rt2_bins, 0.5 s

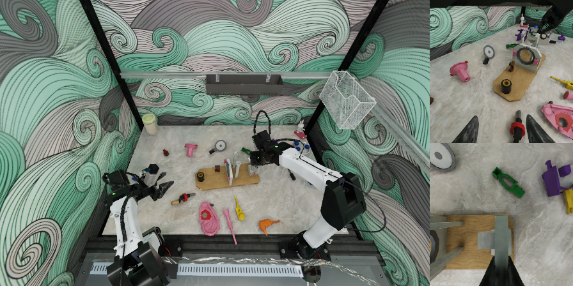R 377 -135 137, 49 7 -87, 14 -99 0, 12. L 231 273 195, 65 -66 -36, -71 -70 0, 56. Camera -132 66 861, 65 1 -76, 1 -100 0

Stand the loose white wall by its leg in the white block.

0 127 129 116 128 130 129 255 128 128 128 128 128 128 104
